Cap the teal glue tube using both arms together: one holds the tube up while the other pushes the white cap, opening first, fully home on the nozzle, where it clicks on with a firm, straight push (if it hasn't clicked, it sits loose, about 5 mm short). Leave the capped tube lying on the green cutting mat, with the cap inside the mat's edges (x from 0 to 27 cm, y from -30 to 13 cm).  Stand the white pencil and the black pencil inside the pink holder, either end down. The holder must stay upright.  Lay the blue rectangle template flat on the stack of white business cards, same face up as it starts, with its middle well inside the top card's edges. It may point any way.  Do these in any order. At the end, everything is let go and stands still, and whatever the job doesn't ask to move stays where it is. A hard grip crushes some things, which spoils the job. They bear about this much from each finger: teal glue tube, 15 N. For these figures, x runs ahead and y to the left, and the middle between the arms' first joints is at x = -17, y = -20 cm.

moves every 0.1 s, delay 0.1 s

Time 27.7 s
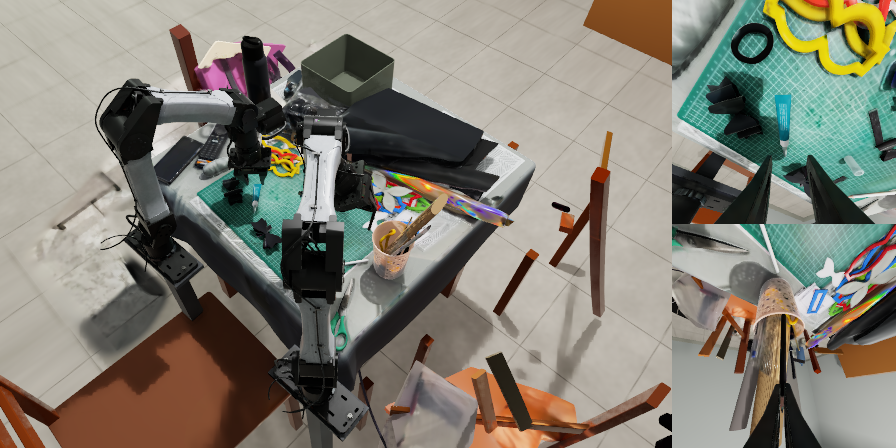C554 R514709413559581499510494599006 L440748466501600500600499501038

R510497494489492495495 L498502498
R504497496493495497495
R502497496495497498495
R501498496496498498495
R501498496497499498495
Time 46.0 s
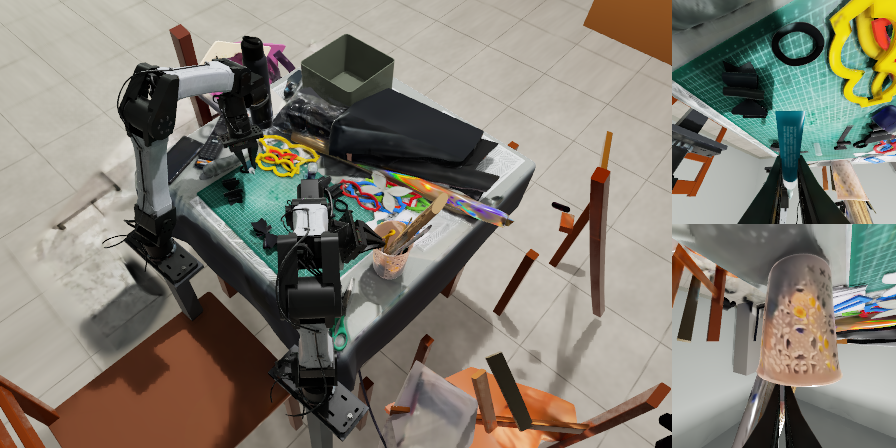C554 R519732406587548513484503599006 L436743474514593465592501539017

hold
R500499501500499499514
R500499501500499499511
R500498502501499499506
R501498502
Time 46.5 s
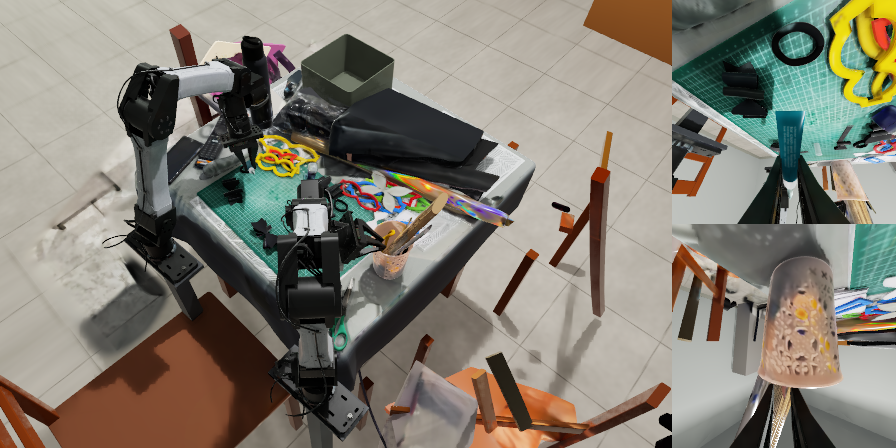C554 R519732406586549513483504598018 L436743474514593465592501539017

R501498502
R501498502
R492491500
R484483498
R479481501504506503500
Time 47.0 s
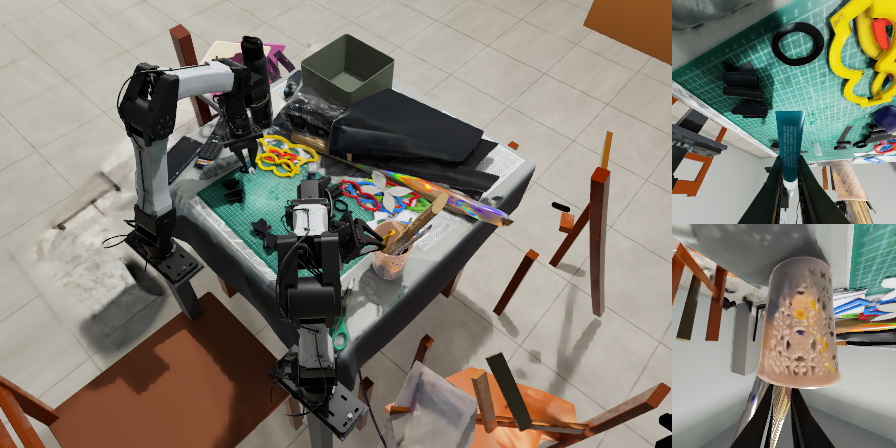C554 R518732406586549513482505598018 L436743474514593465592501539017

R477481506508511506500
R474492512513521514505
R470503513515528521505
R466509515519534526507
R463511514520537529500
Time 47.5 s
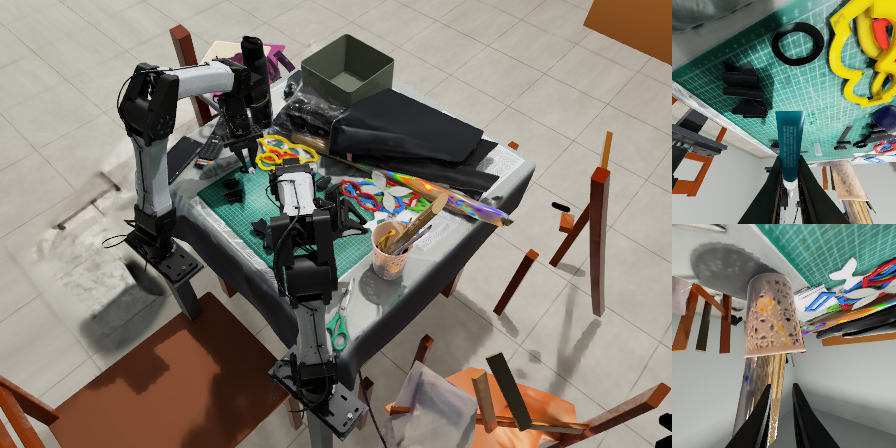C554 R508727415581559508500488599023 L436743474514593465592501539017

R460514513521539531506
R458517514521539532500
R457520515521540532506
R456522518520540533500
R455524522521540533505
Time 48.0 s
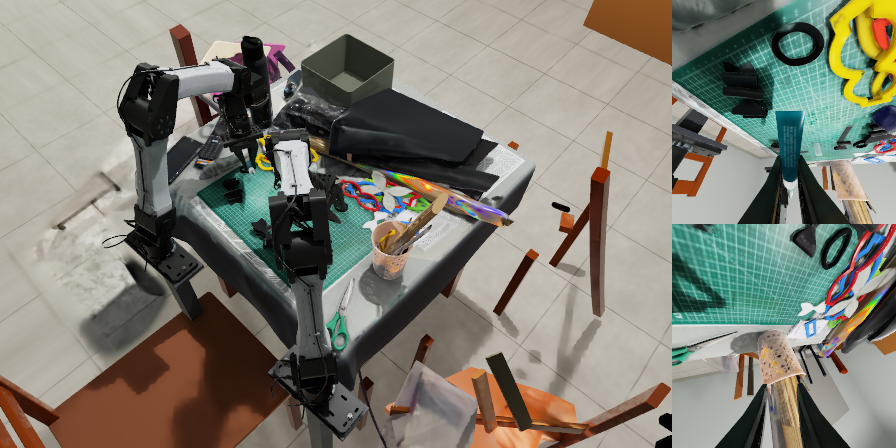C554 R494731425555583500548469582032 L436743474514593465592501539017

R456525525522540534500
R456527530523541534500
R456528536525541534500
R457530536524539533500
R459531535523537531500
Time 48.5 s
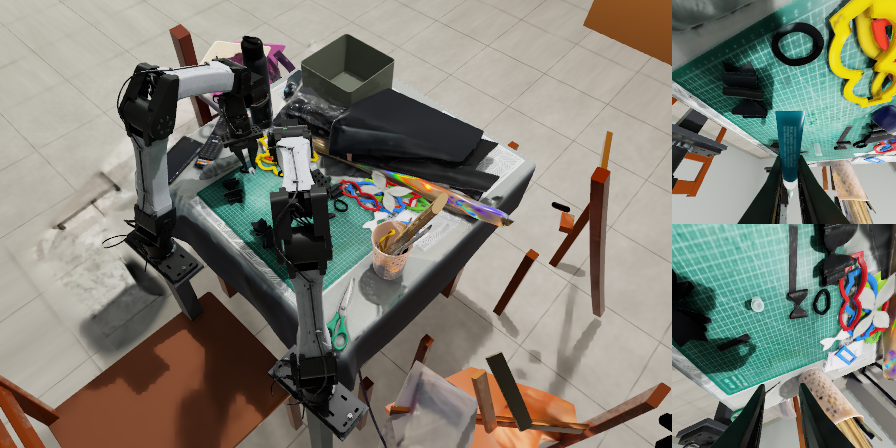C554 R479740434521597507588478543036 L436743474514593465592501539017

R466520533520531526500
R473509532519525521500
R481498527515516515500
R487494519511510510500
R491490513508506507500
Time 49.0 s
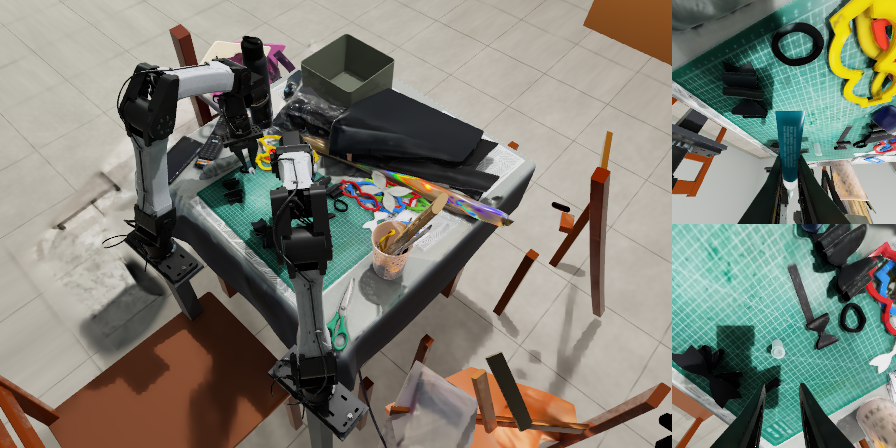C554 R471749441504598518599494512036 L436743474514593465592501539017

R493491509506504505500
R494491506505503504500
R494491506504502504500
R496492505504501503500
R497494504502501502500
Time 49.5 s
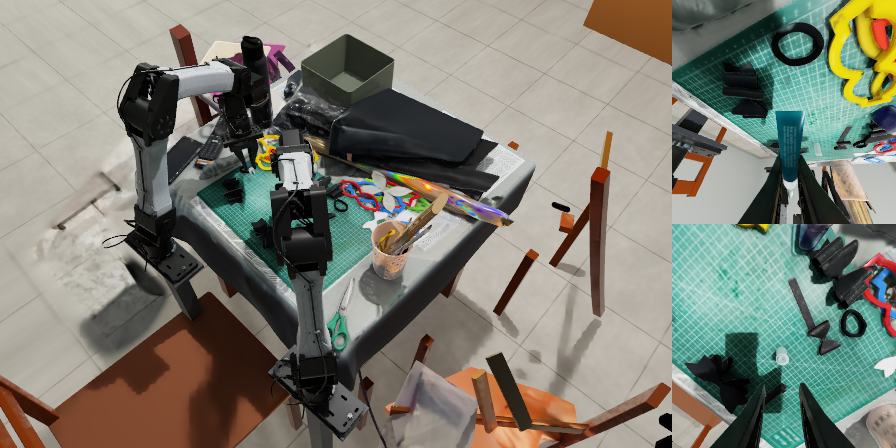C554 R469748443500597523600498507036 L436743474514593465592501539017

R498497503
hold
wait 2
R501508504
R501517507
R501530510
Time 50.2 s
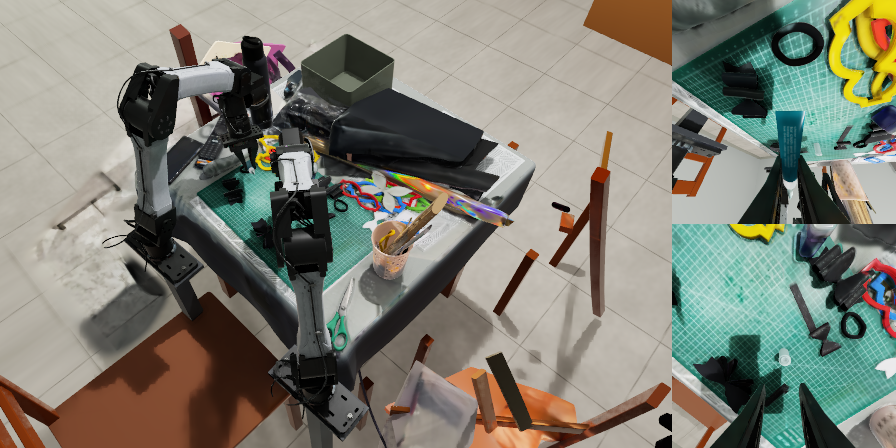C554 R469747444499597524600499507036 L436743474514593465592501539017

R501543510
R502547505
R502543501497499500500
R503528500
R503518500
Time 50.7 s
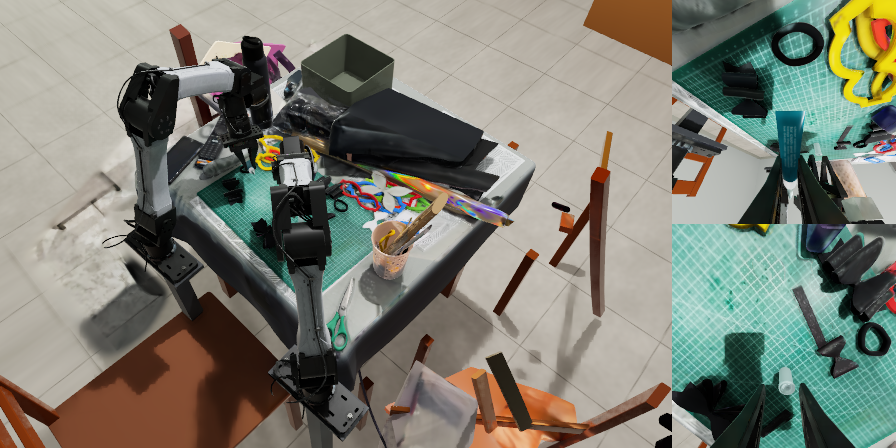C554 R468756447499597525600500507036 L436743474514593465592501539017

R503515499
R504516496497499499500
R504517495496499499500
R504517494496499499500
R504515495496500499500
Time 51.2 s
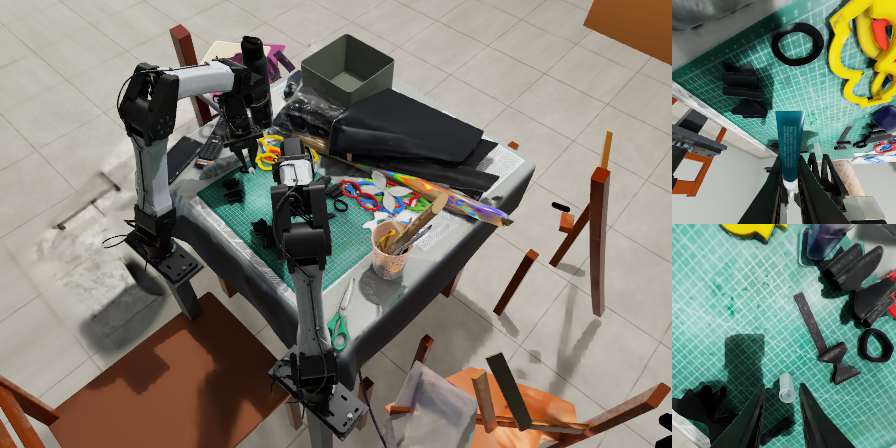C554 R468757448498596527600500507036 L436743474514593465592501539017

R503511496497500499500
R501504498
hold
hold
hold
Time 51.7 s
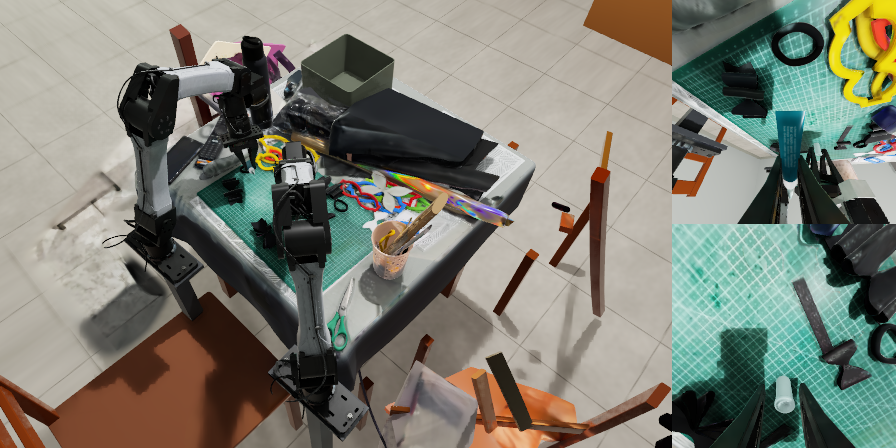C554 R469761447499597524600500507036 L436743474514593465592501539017

R500499500500500500487
R500499500500500500487
R500499500500500500492
hold
hold
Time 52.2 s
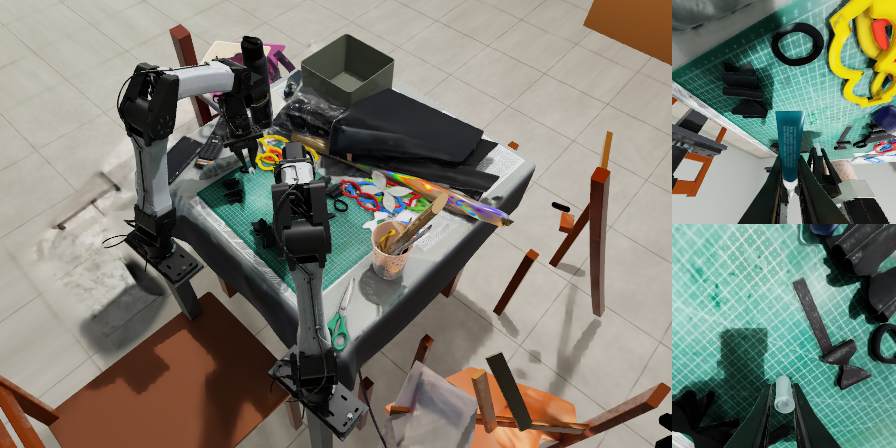C554 R469761447499597524600500507023 L436743474514593465592501539017

hold
R500499500500500500478
R500499500500500500478
R500499500500500500486
R500499500500500500486
R500499500500500500486
R500485500
R500471500
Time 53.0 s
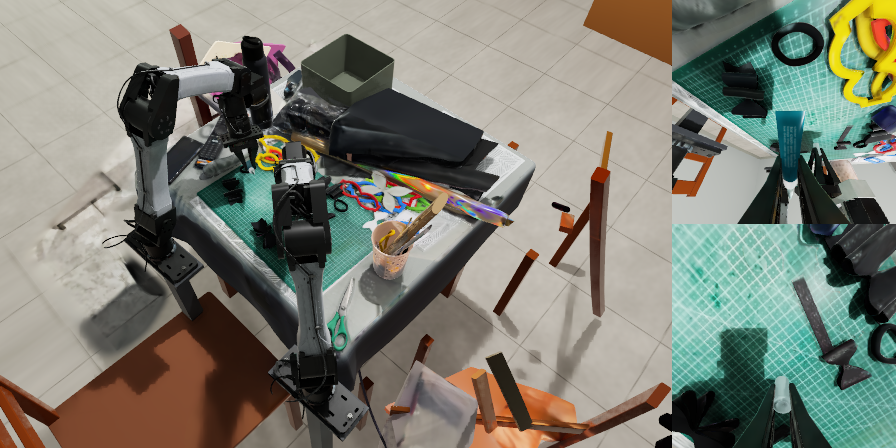C554 R469761446499597524600500507015 L436743474514593465592501539017

R503458495509497502490
R506448492519495504490
R512447482532492507490 L509500493
R515450483542489510490 L519500487
R514454486550487512490 L537500475
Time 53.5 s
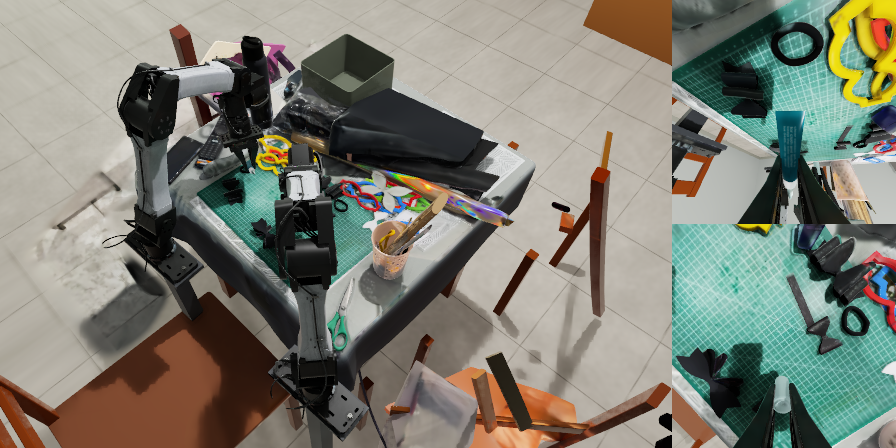C554 R473750437494593536599502511015 L437744473514593465592501539017

R512452493555484512490 L551499465
R509446497559483512490 L560499459499496499500
R507440498561482511490 L564498458499494498500
R503440501555482508490 L563498462499492498500
R499441501549483505490 L560498465498492498500
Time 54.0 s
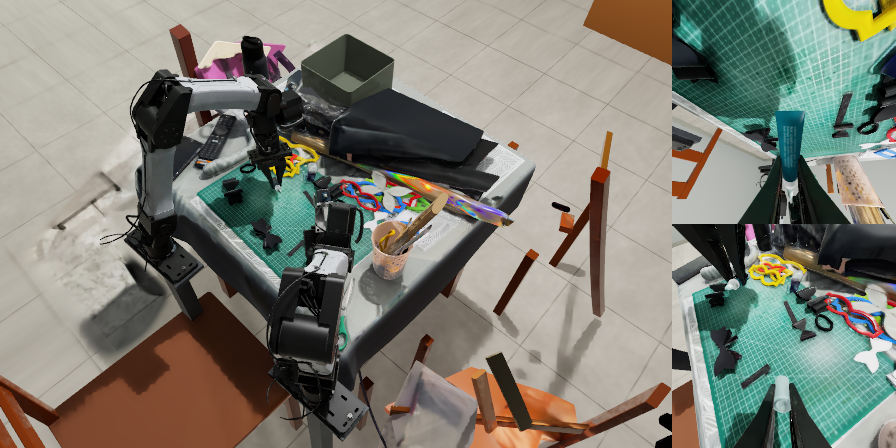C554 R482742425476559577597510523015 L457744458511593466594502534017

R493449508538485502490 L549494468498492499500
R490459510530488500490 L540491469498493499500
R490469510521491499490 L526488474498493499500
R494478506514495499490 L518487478498494499500
R496482503509497500490 L510491487497495499500
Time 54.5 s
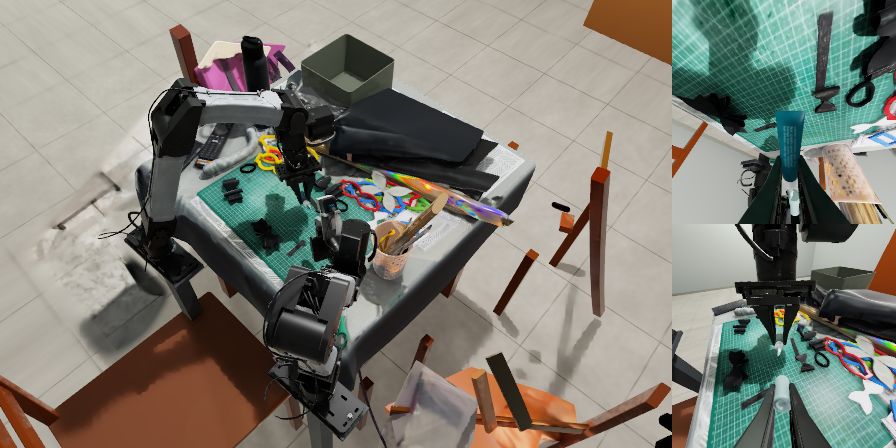C554 R482732426464529589593503537015 L473742444512593467593501537017

R497486502507498500490 L506492493498496499500
R497489501505498501490 L504494496498497499500
R498490501505499501490 L504494497498497499500
R498492500503499501490 L504494497498498498500
R499496500 L504494497
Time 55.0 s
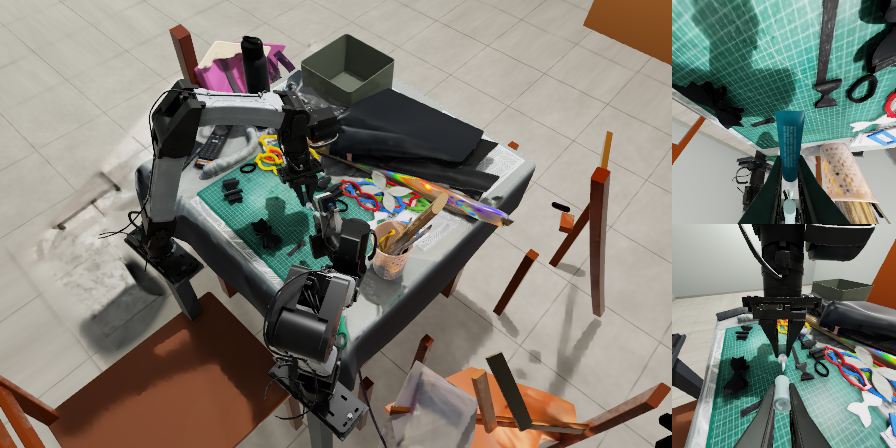C554 R481729427463525589592501538015 L474741444513593467592501539017

R499497500 L502496496
L502496497
L501496498
L501497499
L501497500
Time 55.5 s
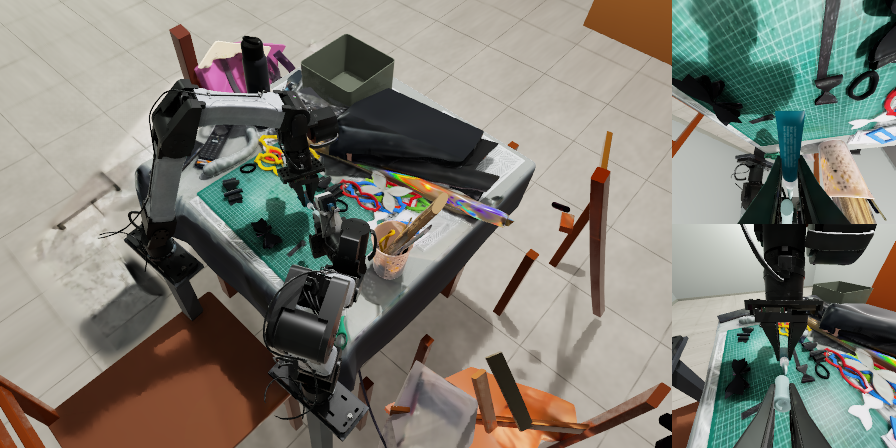C554 R481729427462524589592501539015 L475741443514593465591502540017

L501497500
L500497500
L500498500
L500498501
hold
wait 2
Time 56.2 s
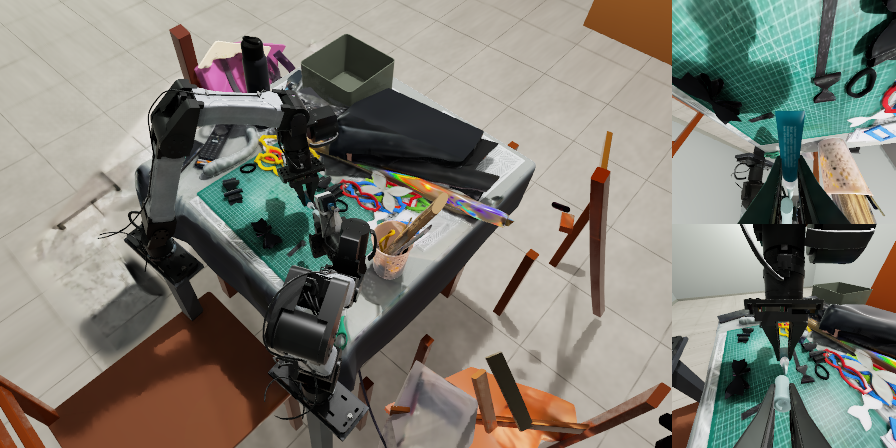C554 R481728427462524589592501539015 L475740443515593465591501540017

hold
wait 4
R502501504
R502503508
R502502508
R502500507
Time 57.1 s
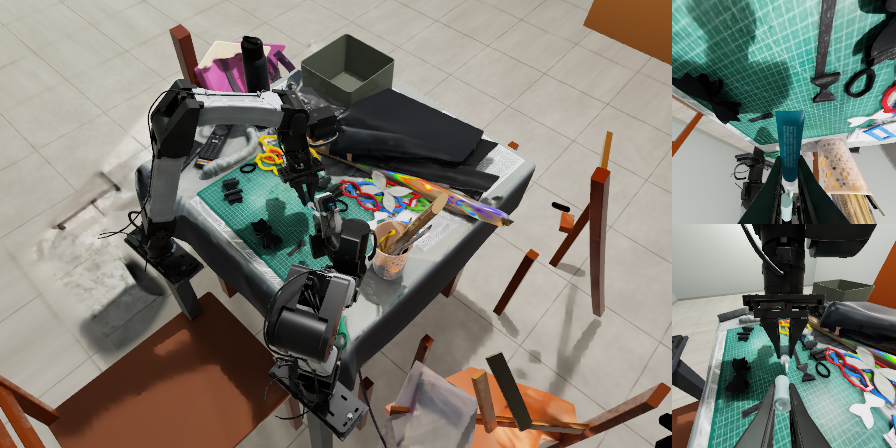C554 R481731427462526589592503539015 L475740443515593465592501540017

R503494506
R503494506503500499490
R503494506
R502494506
R501496504
R500498502
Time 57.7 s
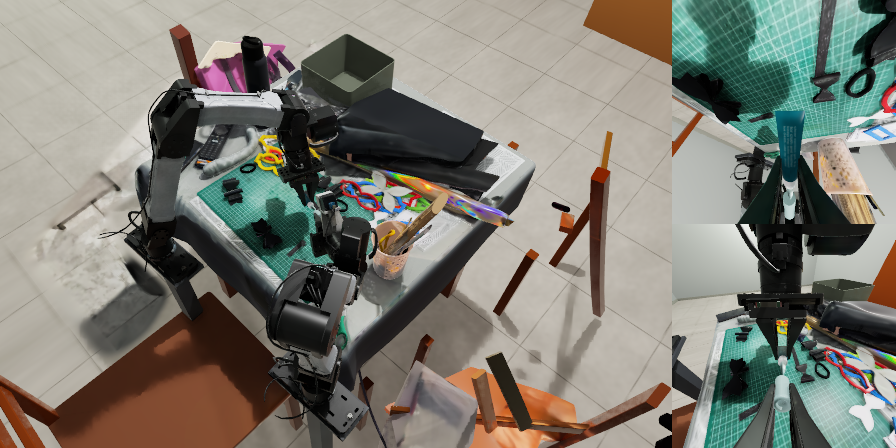C554 R481729428462524589592502539015 L475740443515593465592501540017

hold
hold
hold
R499501501
R498501502
R499501502
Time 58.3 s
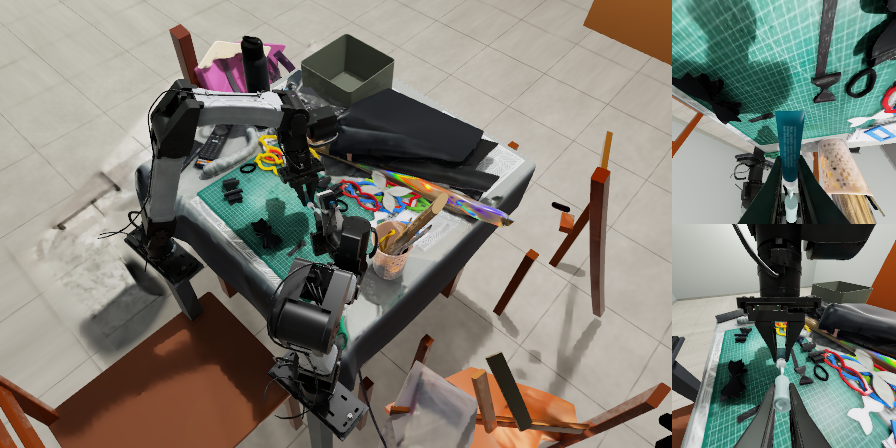C554 R482730429462524589592502539015 L475740443515593465592501540017

R499501503
R498501503
R498501503
R498501503
R498501503
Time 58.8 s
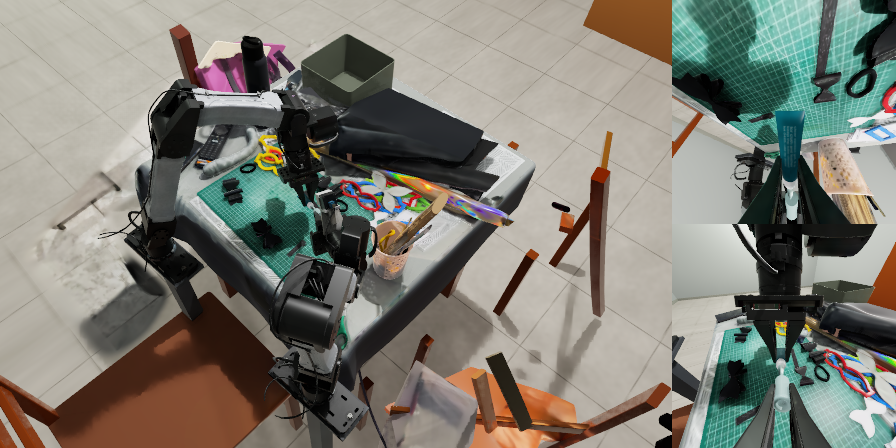C554 R481730429462524589592501539015 L475740443515593465592501540017

R498501504
R498502504
R498502505
R498502505
R498502505
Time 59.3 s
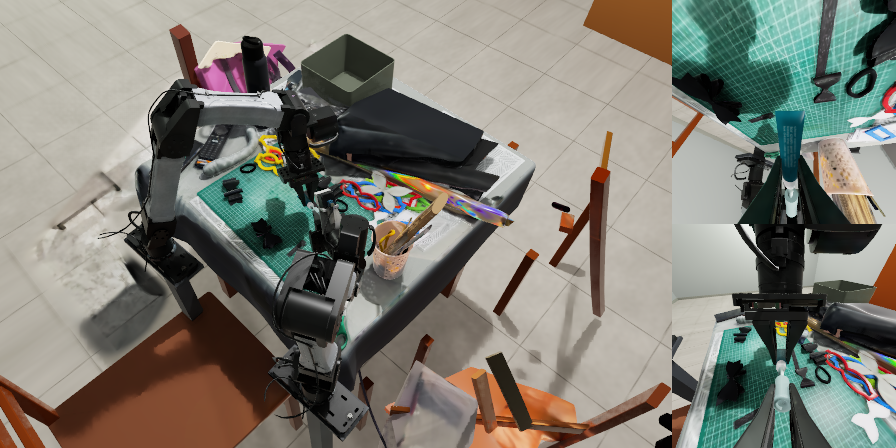C554 R480731431462524589592501539015 L475740443515593465592501540017

R499501504
R499500503
hold
hold
hold
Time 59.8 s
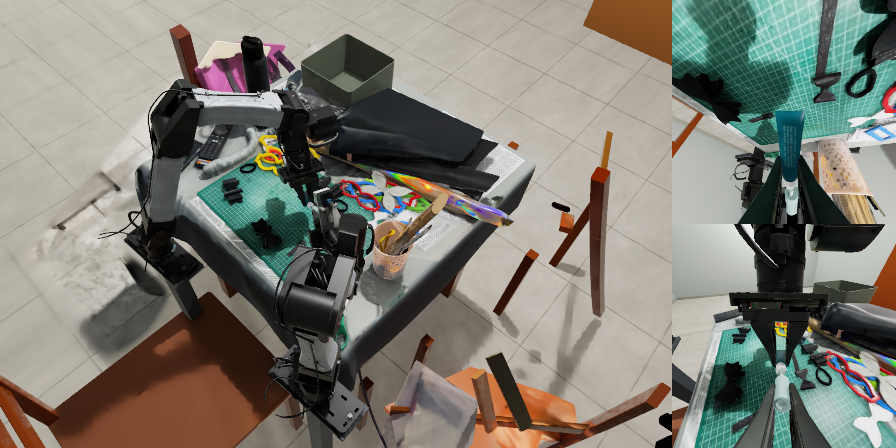C554 R480731432462524589592501539015 L475740443515593465592501540017

hold
hold
hold
hold
hold
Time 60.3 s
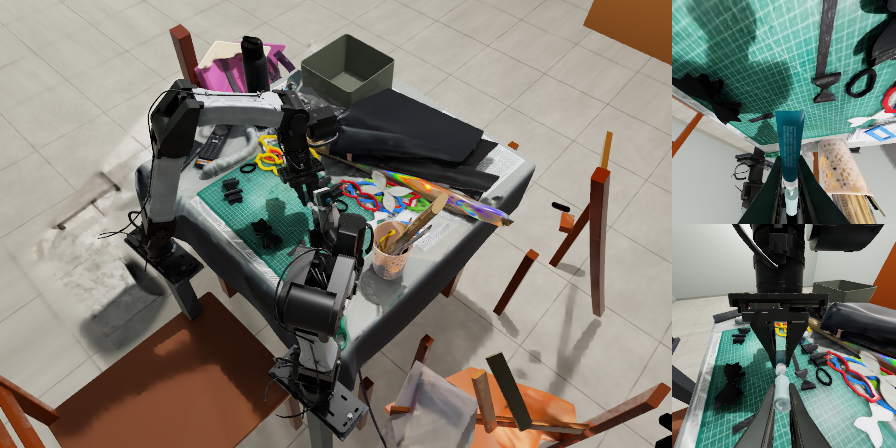C554 R480731432462524589592501539015 L475740443515593465592501540017

R498501502
R497503504
R496505505 L502497496499501499500
R497506504499500500490 L504495492497501498500
R497508503498500500490 L508489484493502496500
R496512502496500501490 L512484475490503493500
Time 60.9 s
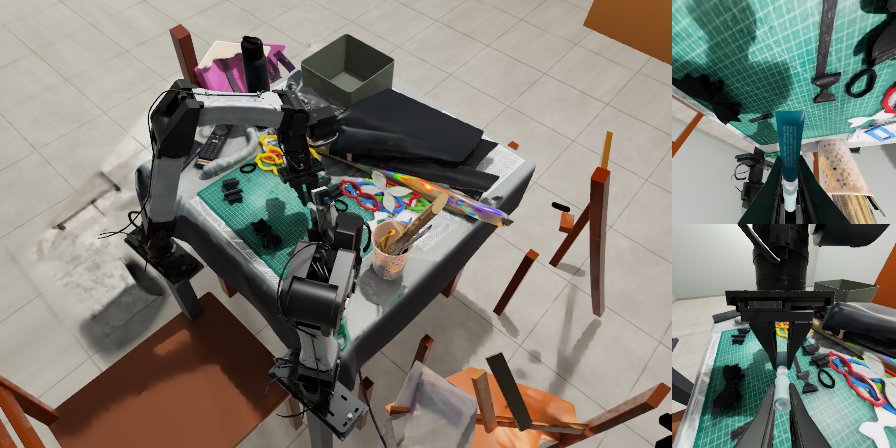C554 R479732433462524589592501539015 L475740443515593465592501540017

R495515502494499501490 L514479469487504491500
R493517502493499501490 L517475462484505489500
R493518501492499501490 L518472458482505488500
R493520501492499501490 L519469455480505487500
R493519500492499501490 L520469455480505487500
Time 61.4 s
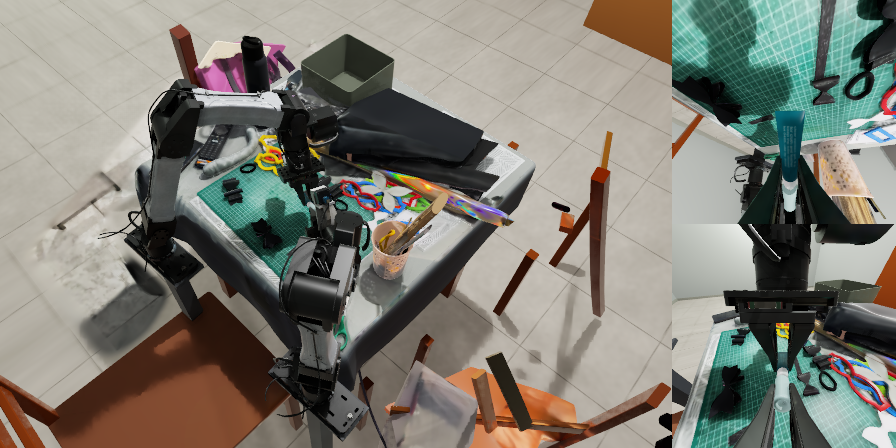C554 R478733435462524589592501539015 L475741443514593466592501540017

R493519499492499501490 L520469454480505487500
R493519498492499501490 L519469453480506487500
R494518498492499502490 L520469453480506487500
R494518498492499502490 L520469453480506487500
R493518498492499502490 L519469453480506487500
R493518498492499501490 L519469453479506487500
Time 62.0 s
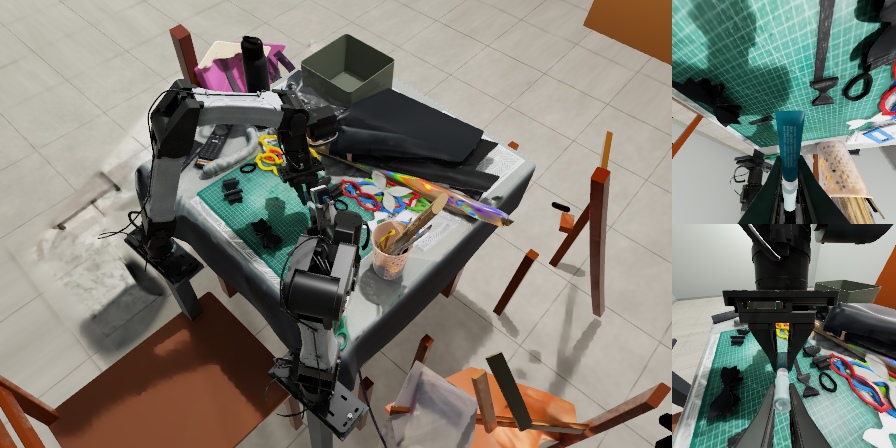C554 R478733435462523589592501539015 L475741444514593467591500540017

R493518498492499501490 L519469453479506487500
R494518498492499501490 L519469453480506487500
R494518498492499501490 L519469453480506487500
R494518498492499501490 L519469453479506487500
R494518498492499501490 L519469453479506487500
R494518498492499501490 L519469453479506487500
R493518498492499501490 L519469453480506487500
R493519499492499501490 L519469453480506487500
R493520500492499501490 L519469453479506487500
R493520500492499501490 L519469453479506487500
R493519499492499501490 L520469453479506487500
R493519499491499501490 L520469452479506487500
R493519498491499501490 L520469452479506487500
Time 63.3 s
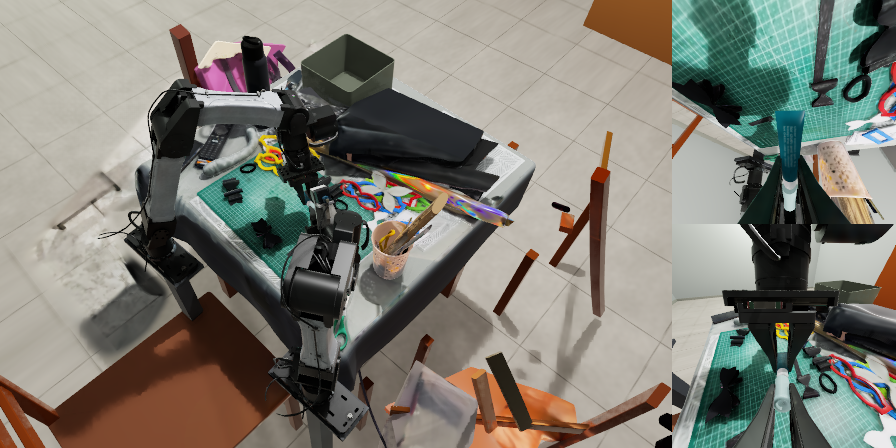C554 R478733436462523589592501539015 L475741444514593467591500541017

R493519498491499501490 L520469452479506487500
R493519498491499501490 L520469452479506487500
R493519498491499501490 L520469452479506487500
R493519498491499501490 L520469452479506487500
R493519498491499501490 L520469452479506487500
R493519498491499501490 L520469452479506487500
R493519498491499501490 L520469452479506487500
R493519498491499501490 L520469452479506487500
R495515499493499501490 L516476462483504490500
R496512500495499501490 L512484472488503493500
R497508500496499500490 L508490482492502496500
R499504500498500500490 L503496491496501499500
R499503500 L502497493497500499500
R499502499499500500490 L501498495498500500500
R499502499499500500514 L501498494
R499502499499500500511 L502498494
R499502499499500500509 L502498494
R500502499 L501498495
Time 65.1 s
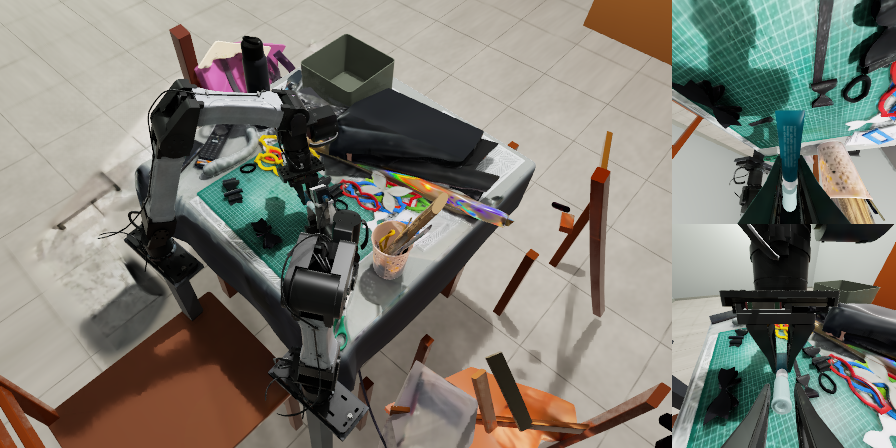C554 R478733436462523590592501538026 L475741444514594468592500540017

L501498495
L501498495
R500502499499500500517 L501498496
R500501499499500500517 L501498497
R500501499499500500510 L500499498
hold
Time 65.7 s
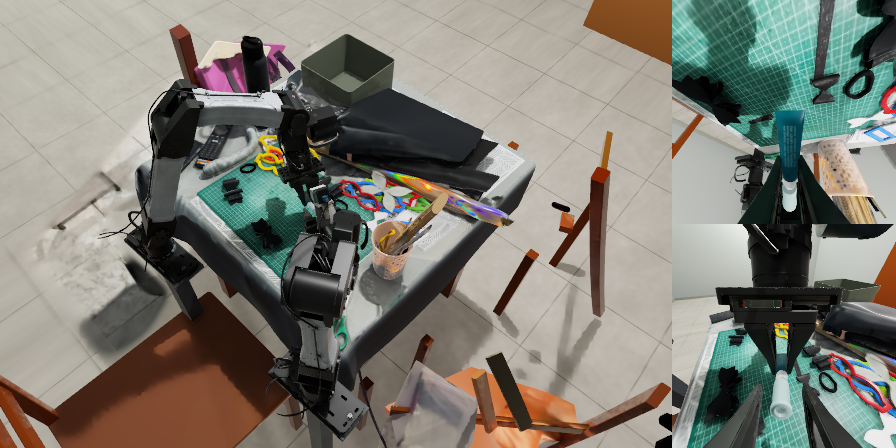C554 R478734436462524589592501538042 L475740443514593466592500540017

hold
R500498500
R502496497501500500512
R503493494501500500512
R508488483501500500507
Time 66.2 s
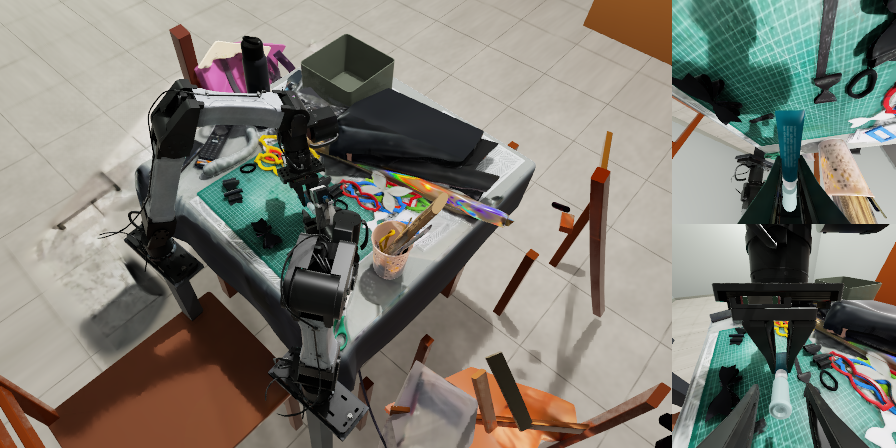C554 R478734435462525589592502538051 L475740443514593466592501540017

R511485472
R517480457 L496509506507500503500
R517477448497498501500 L491518511514500506500
R512485453495496501500 L483535519524500510500
R504498462492494503500 L477548527533500513500
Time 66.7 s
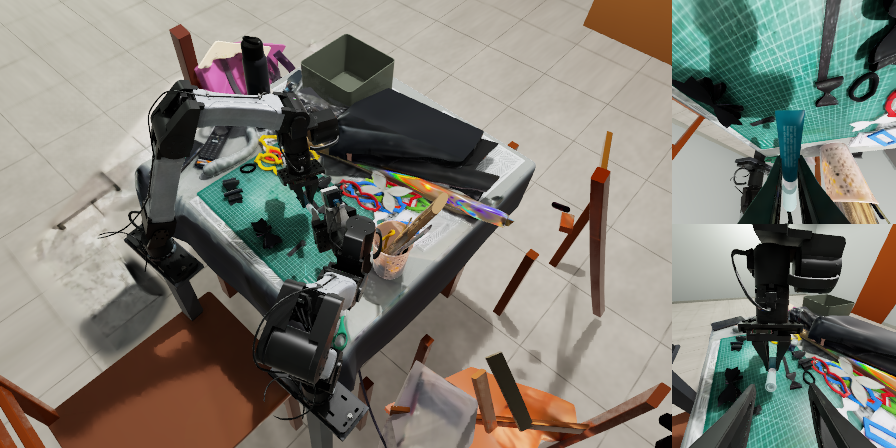C554 R486718424467517593594495534054 L474743443511595470592502540017

R496516477489494505500 L482548527529500510500
R494517487491495505500 L491542526524499506500
R494510494495496503500 L500533523516498501500
R497505496498497501500 L502531518511499500500
R498503497 L502525513507499501500
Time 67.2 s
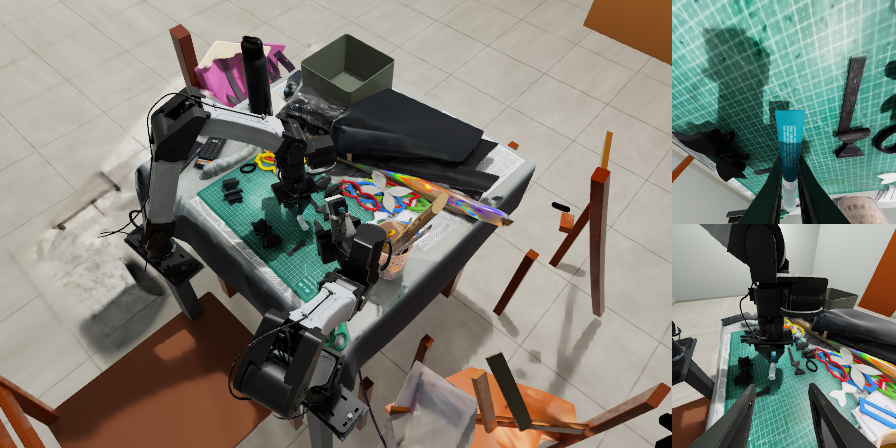C554 R486719417463523590593501537054 L468756447501600494592502540017

R499502498 L500520510505500502500
L498516508504500502500
L497514507504500503500
L495514506503500503500
L495513506503500503500
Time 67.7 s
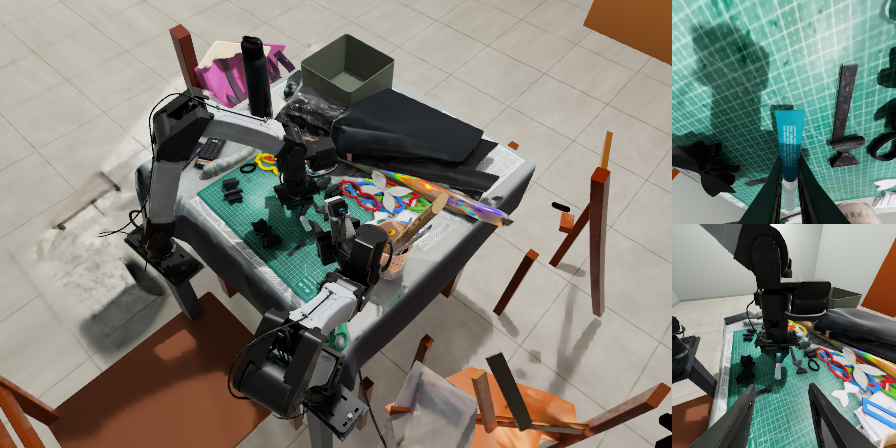C554 R486720417462523589592501539054 L469759449503600497592499540017

L495512504502500503500
L497508504
L499503503
hold
hold
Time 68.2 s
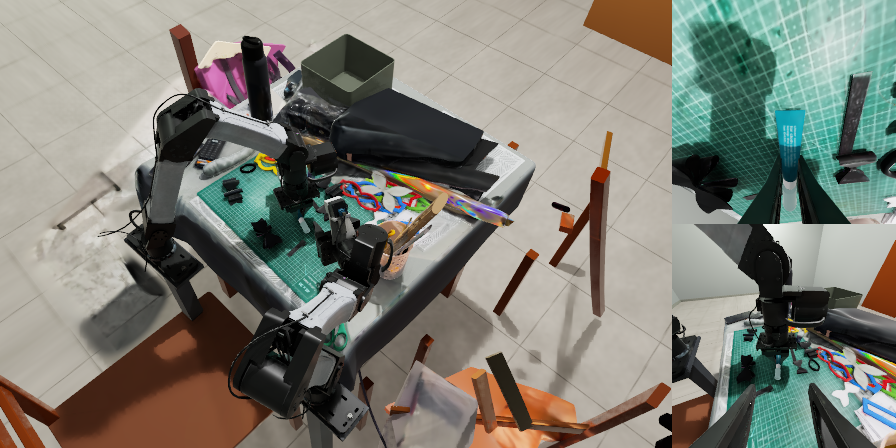C554 R486720417461523589592501539054 L468762450500600499592500540017

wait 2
L499501499
L499502499
L499502499500500500514
L500501499500500500507
L501500500500500500511
L501500500500500500506
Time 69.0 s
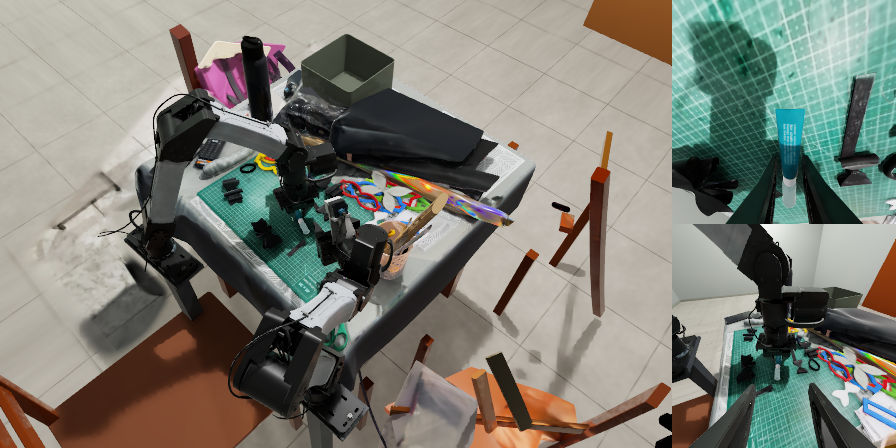C554 R486720417461523589592501539054 L468762450500600499592500540028

L500499500500500500507
L500498500
L500483500
L500469500
L501445500
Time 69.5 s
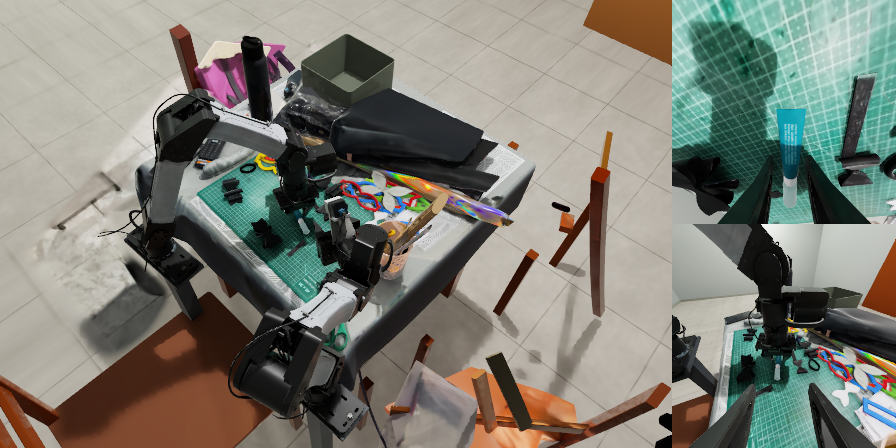C554 R486720417461523589592501539054 L467761449499600498592502540035

L502425501
L499427499
L493439497
L487465495499500503500
L487481496499500504500
